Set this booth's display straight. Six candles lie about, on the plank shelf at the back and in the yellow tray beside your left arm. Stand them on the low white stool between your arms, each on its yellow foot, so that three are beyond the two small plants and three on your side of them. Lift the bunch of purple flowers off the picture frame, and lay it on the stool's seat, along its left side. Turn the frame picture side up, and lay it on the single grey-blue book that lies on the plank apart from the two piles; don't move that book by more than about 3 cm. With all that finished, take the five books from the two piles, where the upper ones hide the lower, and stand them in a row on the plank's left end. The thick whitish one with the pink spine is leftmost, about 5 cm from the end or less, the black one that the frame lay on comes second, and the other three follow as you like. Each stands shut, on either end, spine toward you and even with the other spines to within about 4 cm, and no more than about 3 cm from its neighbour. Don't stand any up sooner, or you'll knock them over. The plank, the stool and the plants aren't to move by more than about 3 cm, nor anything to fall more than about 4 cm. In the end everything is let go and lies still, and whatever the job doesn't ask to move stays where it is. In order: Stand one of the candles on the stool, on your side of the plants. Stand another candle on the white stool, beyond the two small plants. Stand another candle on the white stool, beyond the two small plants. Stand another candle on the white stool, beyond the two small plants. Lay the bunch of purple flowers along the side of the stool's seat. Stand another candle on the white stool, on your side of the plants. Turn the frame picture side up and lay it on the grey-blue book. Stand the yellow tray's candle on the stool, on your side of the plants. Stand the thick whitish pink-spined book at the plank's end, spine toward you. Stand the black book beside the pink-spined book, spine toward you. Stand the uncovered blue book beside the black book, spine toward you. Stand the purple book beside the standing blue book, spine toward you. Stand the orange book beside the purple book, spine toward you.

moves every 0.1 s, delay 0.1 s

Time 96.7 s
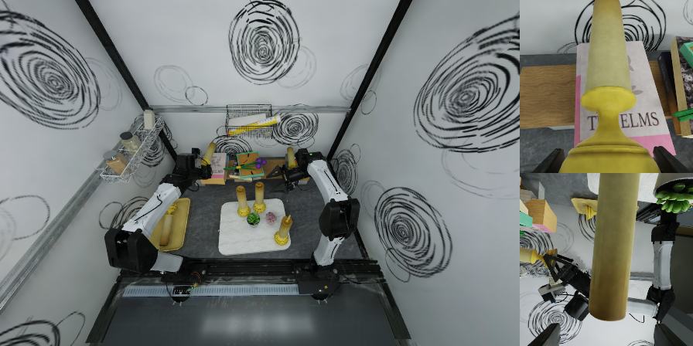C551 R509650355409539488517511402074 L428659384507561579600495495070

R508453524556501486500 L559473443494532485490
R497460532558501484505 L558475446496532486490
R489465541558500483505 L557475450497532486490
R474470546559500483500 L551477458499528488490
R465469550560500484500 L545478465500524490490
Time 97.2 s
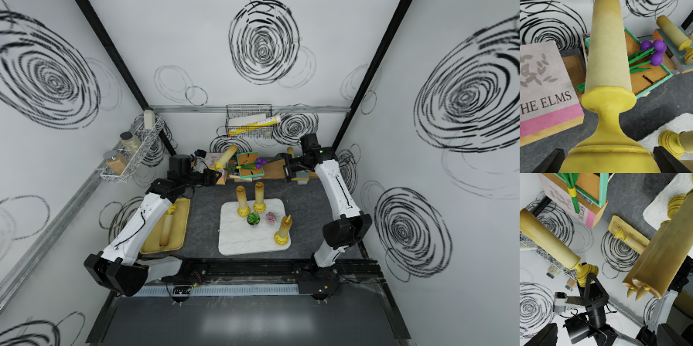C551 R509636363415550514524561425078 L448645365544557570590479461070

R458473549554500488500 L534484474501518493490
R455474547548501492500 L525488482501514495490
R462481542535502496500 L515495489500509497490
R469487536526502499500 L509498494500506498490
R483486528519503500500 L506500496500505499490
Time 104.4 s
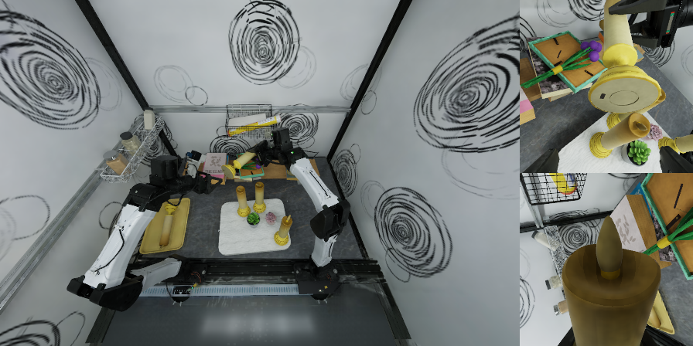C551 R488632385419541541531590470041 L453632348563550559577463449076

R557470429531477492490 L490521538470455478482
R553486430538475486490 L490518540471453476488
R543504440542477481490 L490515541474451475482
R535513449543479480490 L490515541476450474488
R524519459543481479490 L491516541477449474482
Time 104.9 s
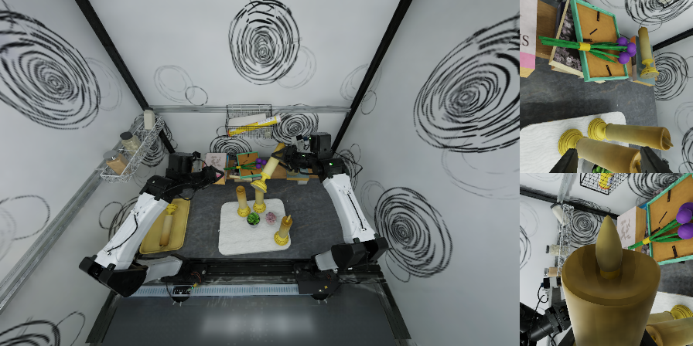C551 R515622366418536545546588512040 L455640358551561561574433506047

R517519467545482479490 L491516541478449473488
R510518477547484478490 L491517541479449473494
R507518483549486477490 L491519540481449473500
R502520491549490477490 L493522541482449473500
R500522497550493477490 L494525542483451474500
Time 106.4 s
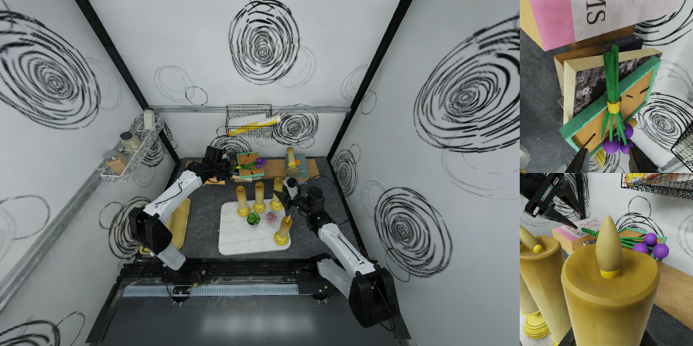C551 R518659355426518565566501575040 L461661385530571564490435575032

R495501493501496501490 L489505508501493504500
R495503493500496500490 L492506505500495503500
R495503493500496500490 L495506503500497502500
R496501494500497500490 L497503501
R496500495 L499502500
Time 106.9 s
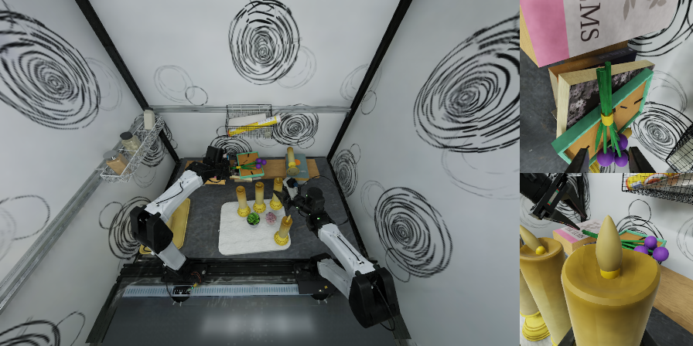C551 R518659355426517565566500575040 L459661388524570567488433574032

R498498496 L499503498
R499498497 L500503498
R500498498 L500503498
hold
hold
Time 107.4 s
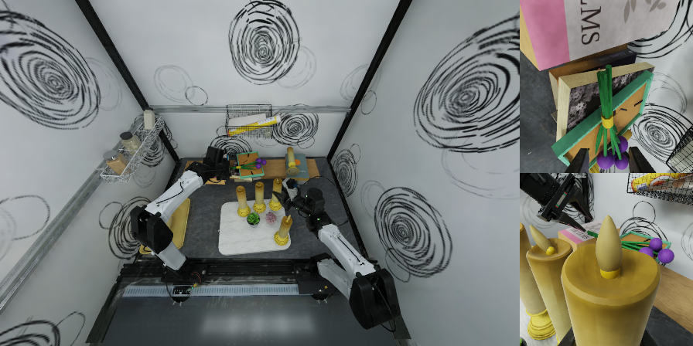C551 R517659354424516563564500577040 L458662388523570567488433574032

hold
hold
hold
hold
hold
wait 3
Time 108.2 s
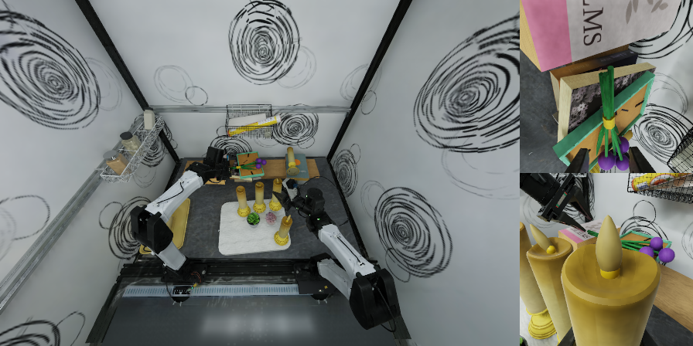C551 R517659354424517563564500577040 L458662387523570567488434574032

hold
hold
R500505500501500501490 L503506508496501499500
R500510499502500502490 L505513516492502498500
R500515499502500502490 L506520523491501498500
R500514500503500503490 L505527524492501500500
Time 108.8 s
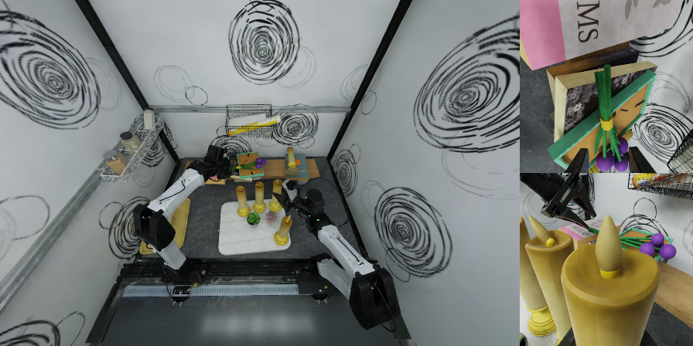C551 R517662353424517563564501577040 L459663391525572565487436575032

R499509502503500503490 L505527517494500500500
R499507503503500503490 L506521514496500500500
R499503502502500502490 L505513513
R499503502 L505508515
R500503501500500501535 L503504512
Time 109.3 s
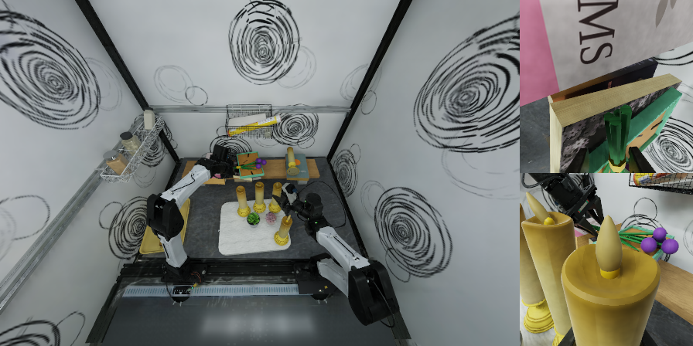C551 R517665353424514564564499577040 L461673396525576560488441580032

R500503501500500501535 L502501510
R500504501499500501524 L501499507
R500505501 L501499507
R500505501 L500499506
R500503500 L500499506
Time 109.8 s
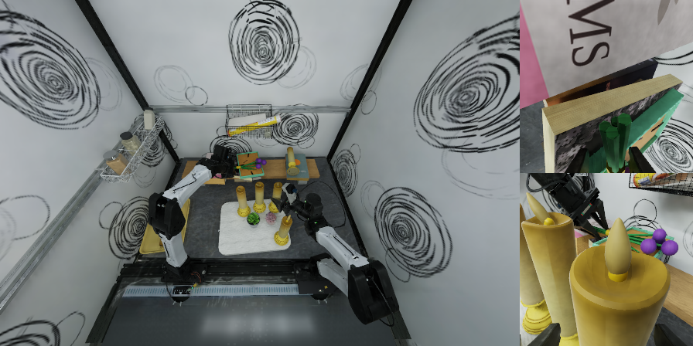C551 R517666353424514564564499577074 L462674397525576560488441580032

L500500505500500500468
L500501503500500500468
L500502501500500500488
L500503499499500501489
L500503498499500501489
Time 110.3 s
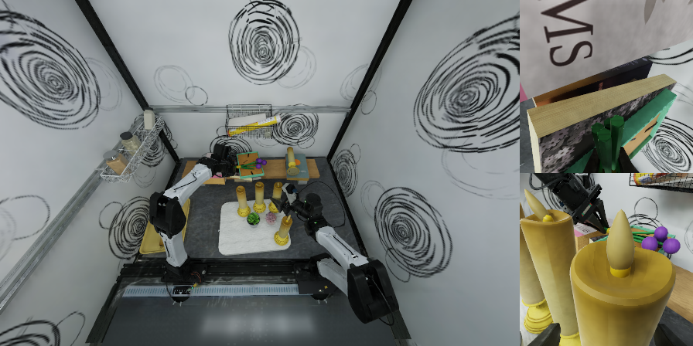C551 R517666353424514563564500577074 L462673399525575561487440579012

L500503498
R506498489501498500500 L500503499
R513496478501495500500 L500503499
R529495474501499499500 L500497497
R540496475499503498500 L500491495
R550506489490512497500 L499481493
R556515502481519497500 L499472491
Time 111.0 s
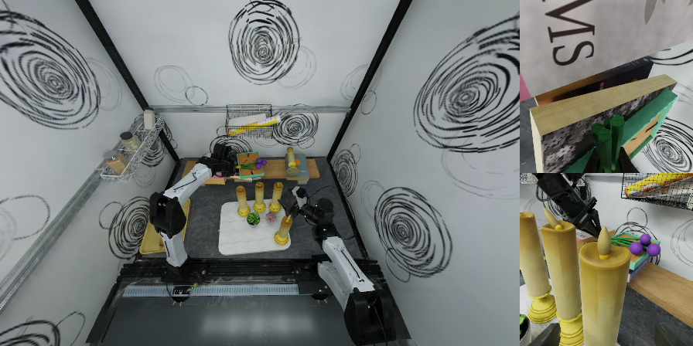C551 R528661347427509567567497574074 L462672398525576560487441580012

R561521527473533497507 L499469492
R565519546469545496507 L499471491
R553516559471548493507 L499481491
R545516563473549492500 L500488492
R528516563478545489505 L500493494
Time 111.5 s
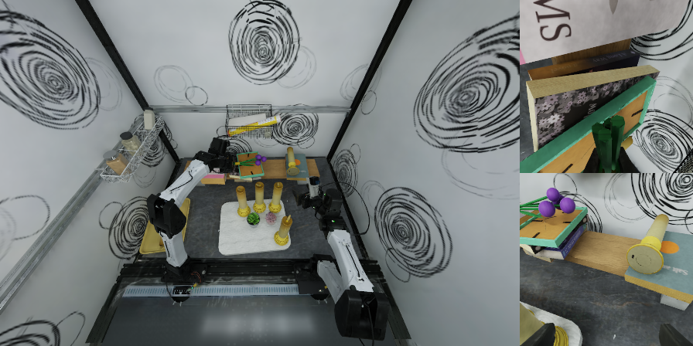C551 R548665362460535585592511538083 L461664397525576560487441580012

R519513562483543488500 L500492496
R505510556489532488505 L501491497
R497511551493522490500 L501490498
R502511538497515493500 L500490498
R507510528499510496500 L499490499
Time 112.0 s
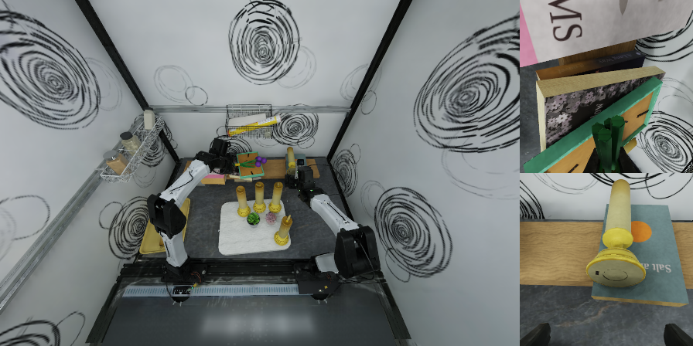C551 R545675386494557582600504504090 L461665396524577559488442581012

R509501516502507497500 L499490499
R507490512504505498500 L499491499
R505484510505503499500 L499493499
R505484509505503499500 L500496500
R504486508504503499500
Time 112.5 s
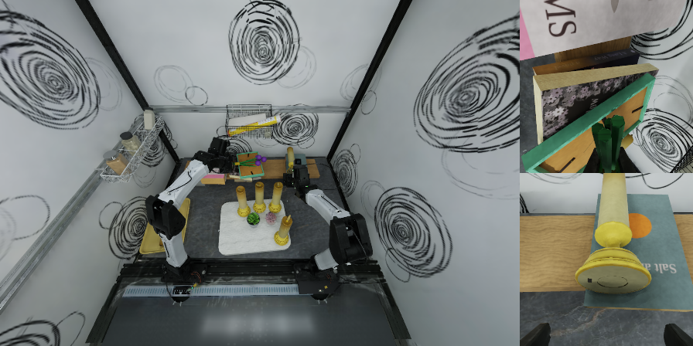C551 R545680390499560580600502500090 L461662396524576561487441579012

R504487507504503499500 L500502501
R503489506503502499500 L500503500
R502495503 L500503500
R502499501 L500503500
L500503500
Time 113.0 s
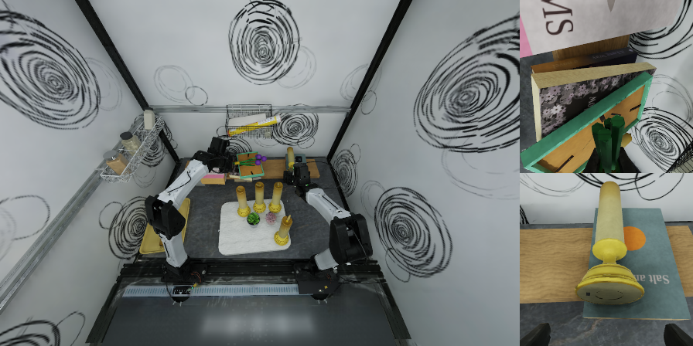C551 R546676392501556583600501498090 L461662396524575561487440579012

L500503500
L500503500
L500503500
L500503500
L493501497500513504490
L485499493501526508490
L468495488504537512490
L451491485506543514490
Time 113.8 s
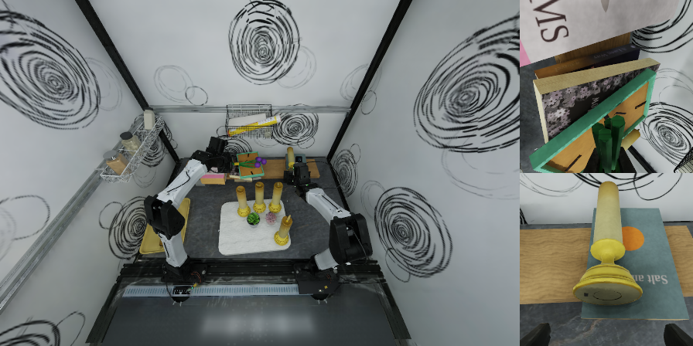C551 R546676392501557582600501498090 L459662395528576558499440580012

L445490479509546516490
L447493475510549517490
L458502469509550518490
L466511466508551518490
L481517457506551516490
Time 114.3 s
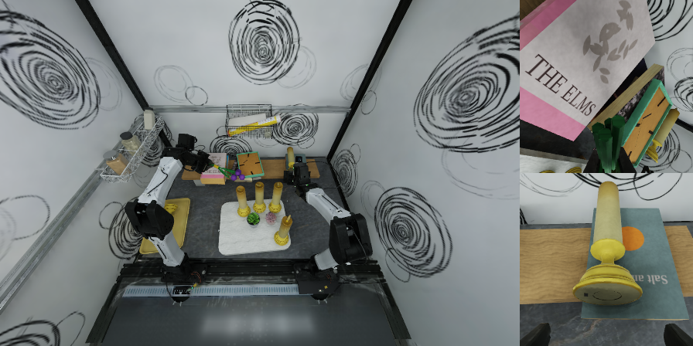C551 R546676392501557582600501498090 L434660391537579549546438564012

L491521450504550513490
L513526436498548506490
L529528427494545501490
L543530421490540495490
L552529421487535491490
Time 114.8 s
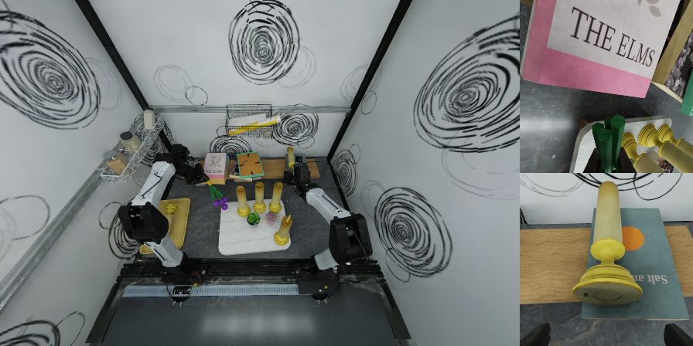C551 R546676392501557582600501498090 L432671371547585524580448530012

L556529426486530489490
L555530431485526488490
L544533445487519490490
L534535458490514491490
L521530478495508493490
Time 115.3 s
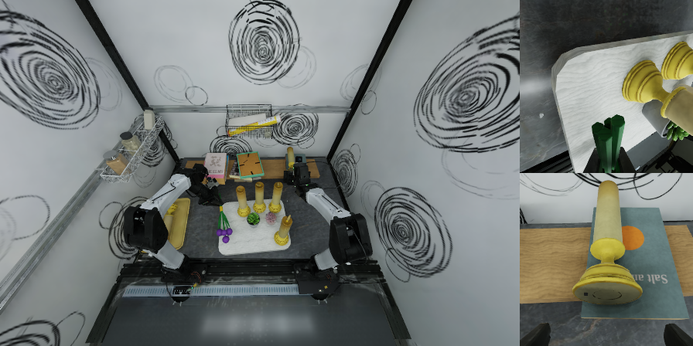C551 R546676392501557582600501498090 L451686344555583489583446512012

L512525491499504494490
L508514499501502494490
L506507500500502495490
L506502499499501495490
L505501497498501495490
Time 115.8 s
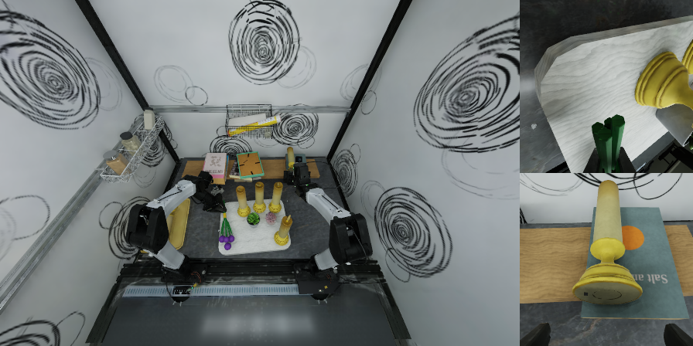C551 R546676392501557582600501498090 L454694341556581486583444508012

L505501495497501496490
L505501494496501496490
L503502494496501497490
L502502495497501498490
L501503495497501499490
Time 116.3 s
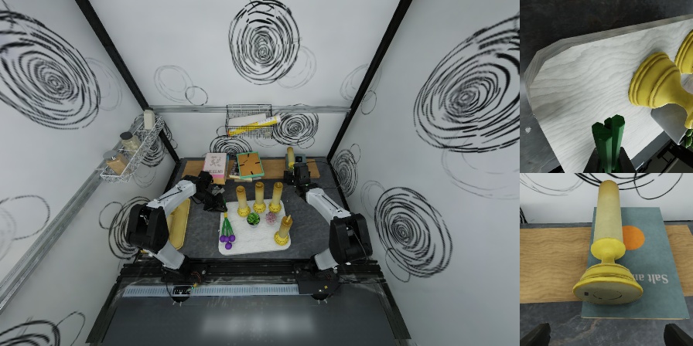C551 R546676392501557582600501498090 L455693341559579486581441508012

L500502496
L499501498
hold
hold
hold
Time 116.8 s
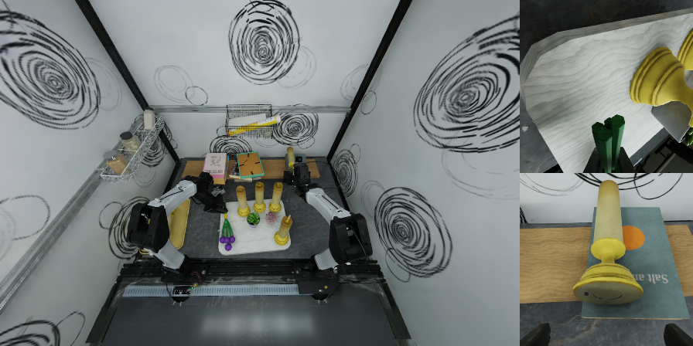C551 R546676392501557582600501498090 L455694340560579484580441508012

hold
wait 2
R500506510 L502507502
R500512520499501500500 L503515502
R500517528 L502519502
R500517530 L502519502
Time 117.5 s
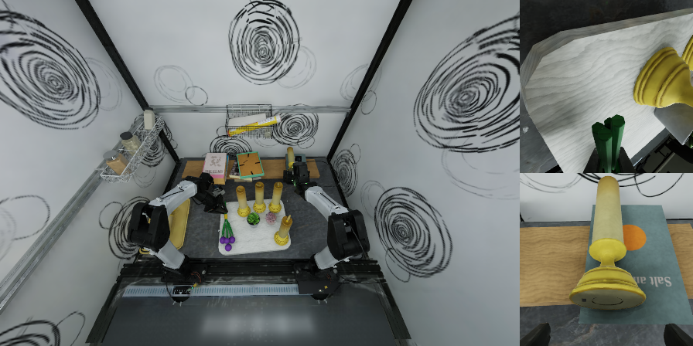C551 R546679395502559581600501497090 L455696340559579482580441509012

R500510526 L503511504
R500505524504500500500 L502506506503500500490
R499500520504500500500 L501505506504500501523
R499500518504500501500 L501505506503500501523
R499498512504500501500 L501504505503500501518
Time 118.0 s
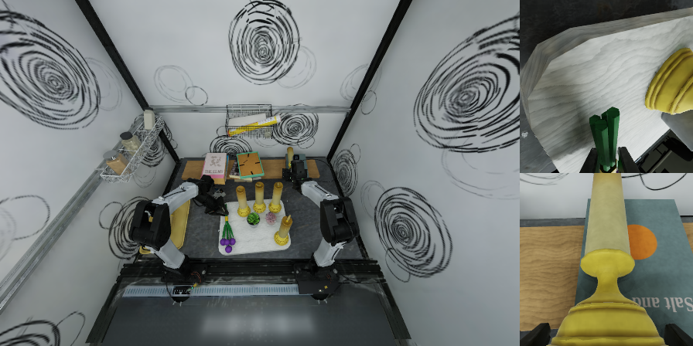C551 R547686403503560580600500496090 L455699339560578482580441510024

R500498507503500501500 L501504503
R499497505503500500500 L491492504503501501500
R499497504 L482481506503502501500
R499497504503500500464 L477472507502501501500
R499497504503500500464 L475467508500499501500
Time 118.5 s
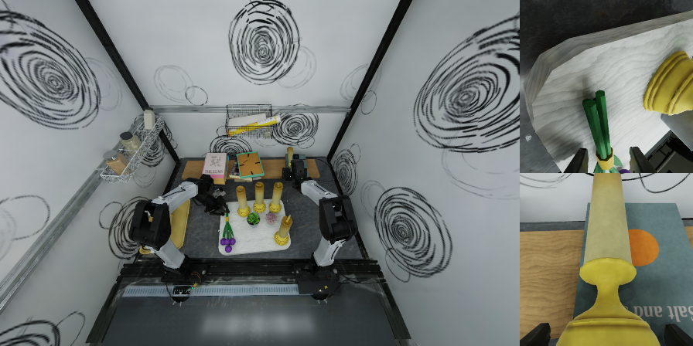C551 R547686405503560580600500496082 L454697341560578483580440508034

R500498503502500500481 L482476501
R500498502502500500484 L489487495
R500498501501500500484 L494494493498501502500
R500498501501500500484 L496495496
R500493499 L496495498
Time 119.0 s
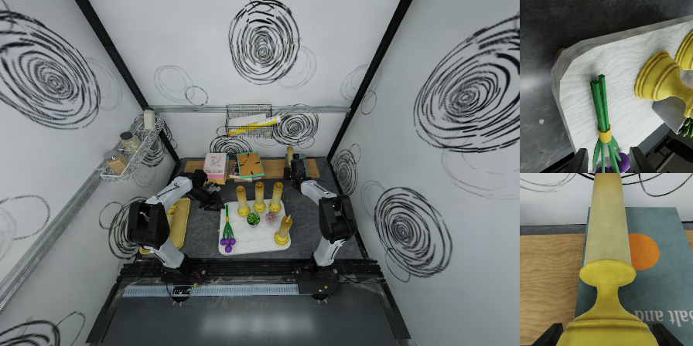C551 R547686406503558581600500496070 L450691343560578484580441509034

R500487497 L496495498
R500477494 L497495499
R500468491 L498495501
R500462490 L498495502
R500459489 L499496501
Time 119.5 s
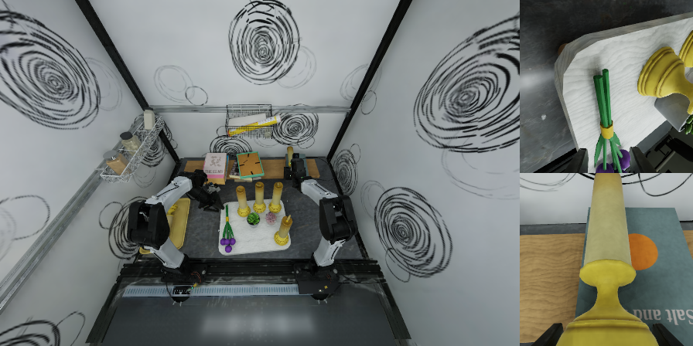C551 R547684405503559581600500496070 L449691342559579482581442509034

R501468490 L499497501
R501480491 L500497500
R502489492
R501491493
R501489494
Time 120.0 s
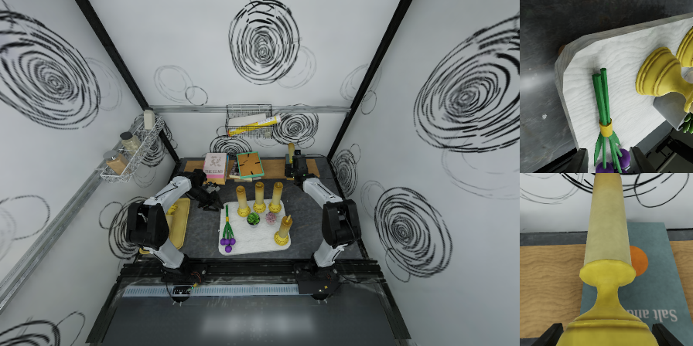C551 R547677404503558581600500496070 L449690342559579483581442508034

R501488495
R501488496
R501488498
R500493499
hold
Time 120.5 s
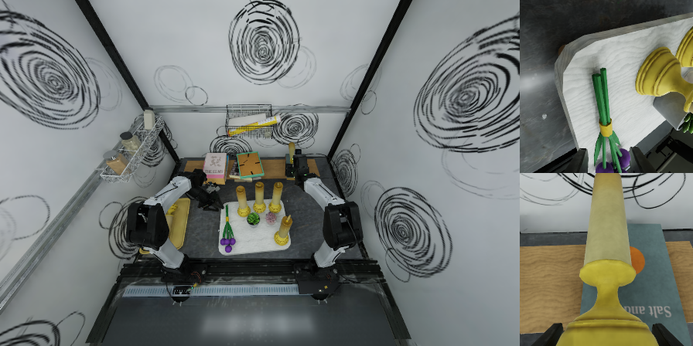C551 R547674403503558581600500496070 L449690342559579483581442508034

R501503500
R501503500
R501503500
R500503500
R500502500
R500502500
R500502500
R500502500
R500502500
R497493492499497503490 L503486502500493497509
R494483484499493507490 L506472504500486494509
R492464468499490510490 L508449507504478489514
R491447456501487513490 L510433510507473485510
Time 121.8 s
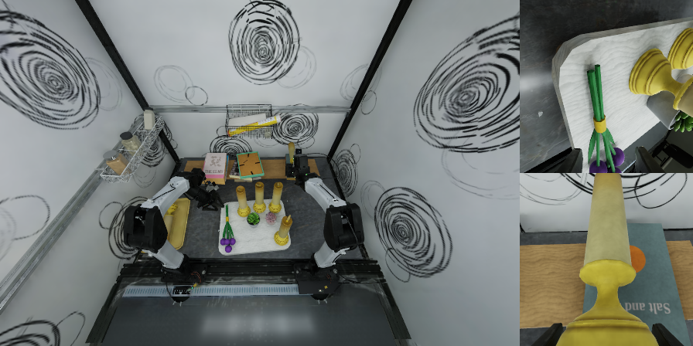C551 R546672401500559581600502499070 L449686342561578489579440513044

R492439446501486514490 L512423512511472483515
R491441442500485514490 L514419515513473481510
R485449440500484511490 L518420517515476481514
R480453439500483509490 L522421519517479481510
R472457438503482506490 L528421521520482482514
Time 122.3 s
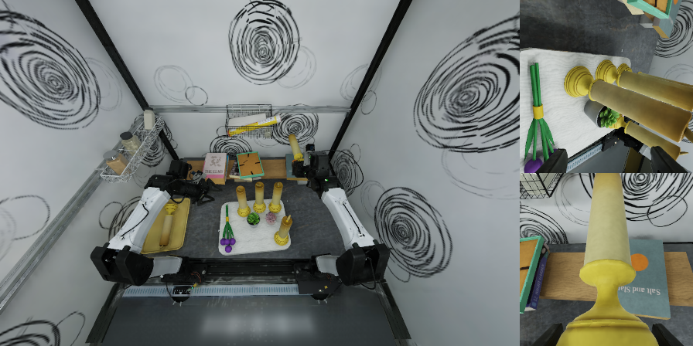C551 R546645381481551584598515512070 L452655344572565525561424523068

R467458439506481503490 L530419524523483482510
R457462440509478500490 L533418528525484482505
R450465442512476498490 L535417531527484481500
R443476447514473496490 L538429533525488482500
R440485451515472494490 L539439533524491484500
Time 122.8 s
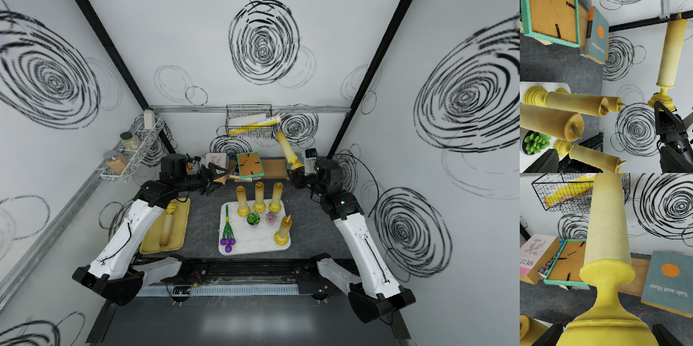C551 R532626357459538583591515538070 L465628348577540550542410507080

R443504464513474494490 L534459532518494488500
R447516478512478494490 L531475531512496492500
R460519492509485496490 L519485524508497494500
R468514498508489498490 L512487517507497495500
R482502502508494500490 L506487511506498496500
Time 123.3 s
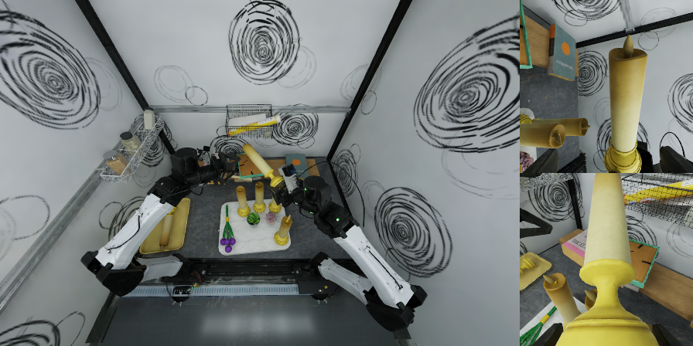C551 R512629342436532570575504566070 L476618354578526557534406496080

R489498504507497501490 L506488509506499497500
R493497504505498501490 L506490508505499497500
R494499503503498500490 L506491508505499497500
R494501502 L505493507504499498500
R494502502 L504495506503499498500
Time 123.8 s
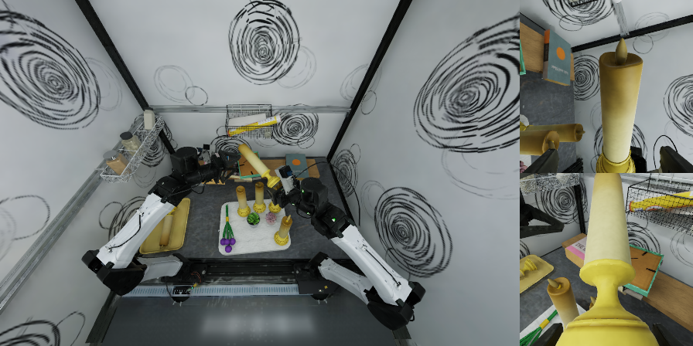C551 R510629342434528570573502568070 L477616356578523558532406494080

R495502501 L502496504
R496502500 L501497501
R498501500
hold
hold
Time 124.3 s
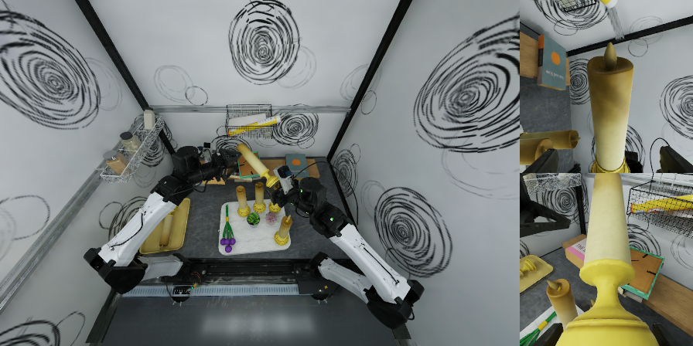C551 R508629343434527570573500569070 L477615357578520560531405492080

hold
hold
L500502500
hold
L500502500
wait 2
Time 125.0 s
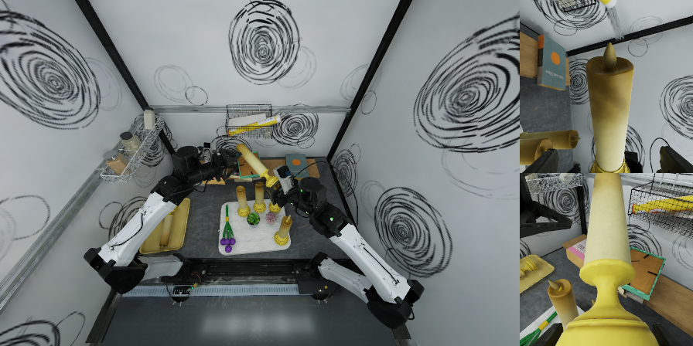C551 R508629342433527569572500569070 L477615357578520559531405492080

L507503506
L515504513
L521505518
L523502520
L520497518502500499500
L517492516503500499500
L514491513503500499500
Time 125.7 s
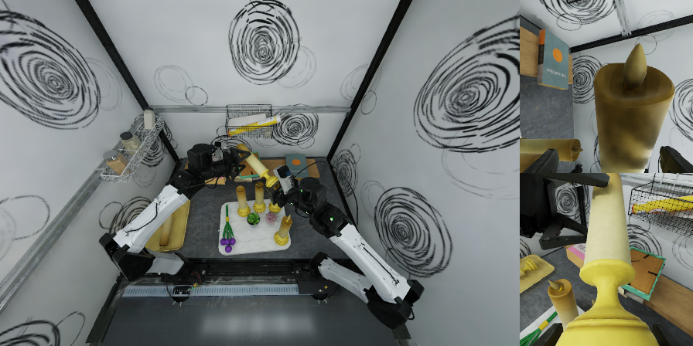C551 R508629342433527569572500569070 L486619363578524557533406494080

L512493510503500499500
L508495507
L504495505
L501494503502499499460
L500493502502499499460
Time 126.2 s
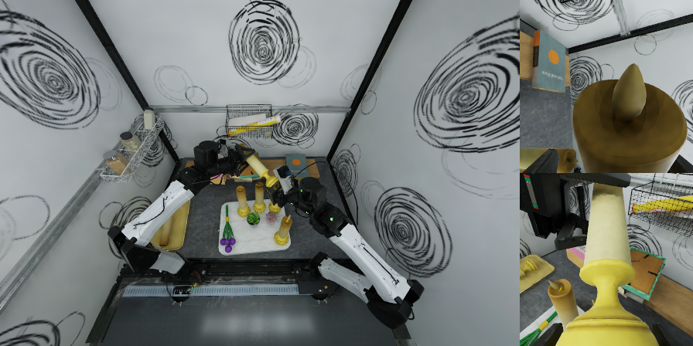C551 R508629342433527569572500569070 L489619366579523557533406493070

L500493502502499499464
L500495502502499499483
L500495502502499499484
L500495502502499499484
L500495502502499499484
L500496502
L500496502
L499496502
L499496502
L499496501
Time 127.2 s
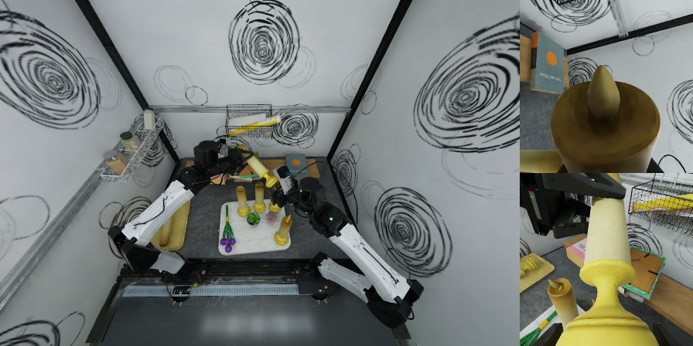C551 R508630343433528569572500569070 L490618366579522558532406492041

L499497501
L499497501
L499498501
L499498501
L499498501
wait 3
R500501499500500500521
R500501499500500500521
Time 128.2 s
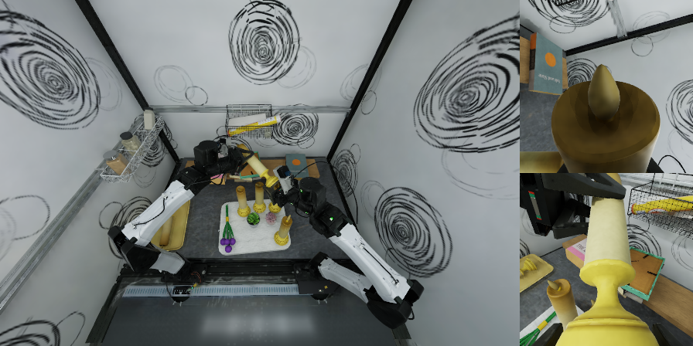C551 R508629343434527570572500569072 L490618366579521558532406492041

R500501499500500500516
R500502500 L502505497497502501490
R499503501 L502508496496503502490
R499503501 L502509496496503502490
R508499490499499500500 L502510496496502502490
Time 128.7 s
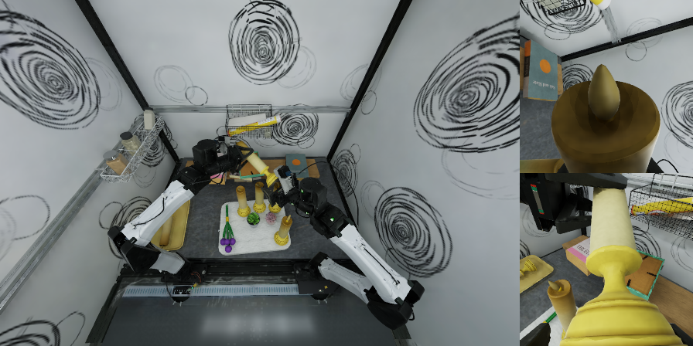C551 R508629342433527570572499569090 L489615367578518560530405489041

R516495479 L502510497496502502490
R523493467496496503500 L501508497497502502490
R527493461494494506500 L501506499
R528506476483496516492 L501503499
R525518489473497526492
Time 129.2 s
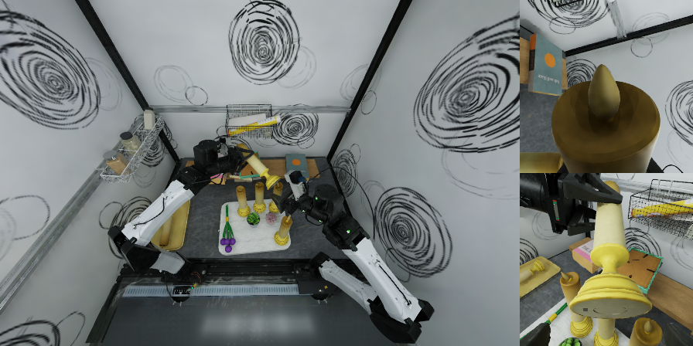C551 R517624333431523569571504570088 L490618366578522558532406492041

R523533511465499534486
R518541523460498539491
R515533533462497543486 L496500491509499507490
R513525540465496544491 L493503481516498515490
R509524546466495544486 L487509463524498525490
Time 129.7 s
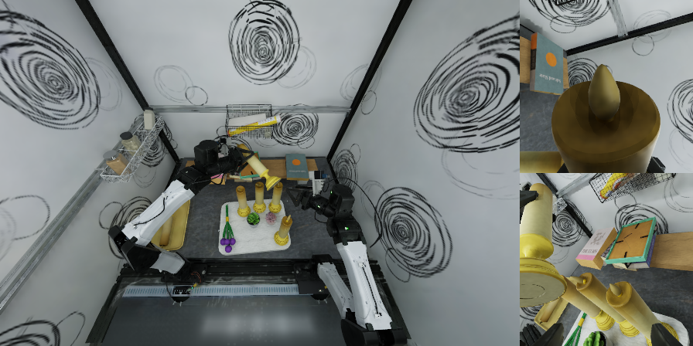C551 R532639343430523567564561547067 L490618366578523558535407490041

R508524549467494543491 L484512447529499532490
R501526549471494539486 L483517439533499536490
R497527549475494535491 L483523440535498538490
R485528541482493529495 L490534444534496537490
R476529535488491525500 L495540448533494535490
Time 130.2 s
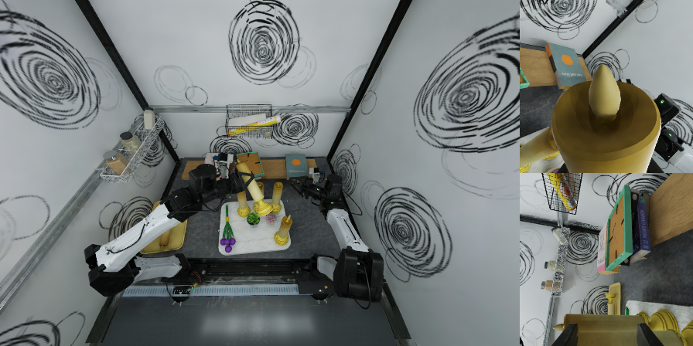C551 R535659366420516557522597504047 L490624340574528561561434457041

R462530524496491519500 L504543453533493531490
R453529517502491515500 L509540457535492526490
R453517513508494509500 L517539467536491520490
R457506514512497506500 L522538474536490516490
R466493521512500503500 L521534488528490507490
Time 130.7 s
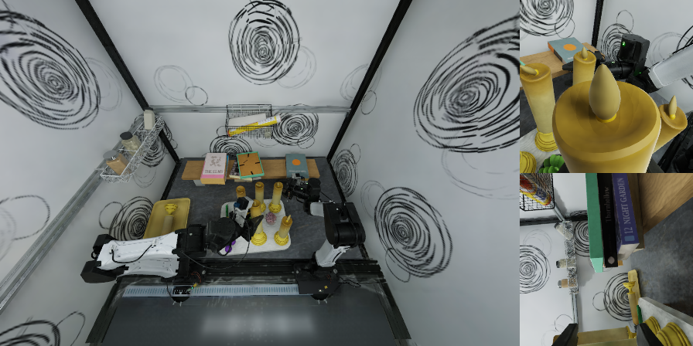C551 R519677374410507544502599490047 L499646314568531567573483434041

R472488530511502502500 L518531496520492501490
R479486532508502502500 L507518504512492495490
R483492528506502501500 L500509507507493492490
R490499518 L496500506504494492490
R495502511 L495498504503495494490
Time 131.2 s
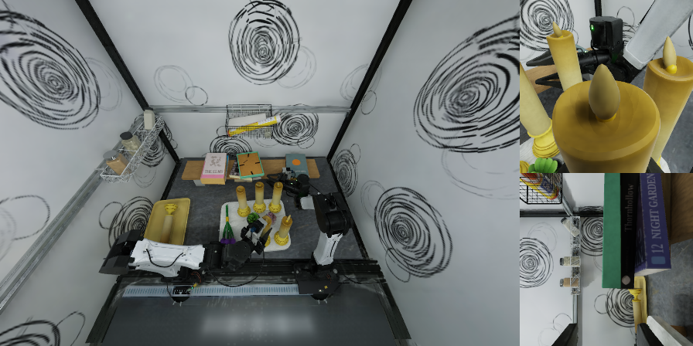C551 R508675382409500542500600499047 L506661311564522574576502435041

R499502507 L495498503502496497490
R499502506 L494501503502497499490
R499502506 L494504502501497500490
R499502505 L494504502501497501490
R499501503 L495503502
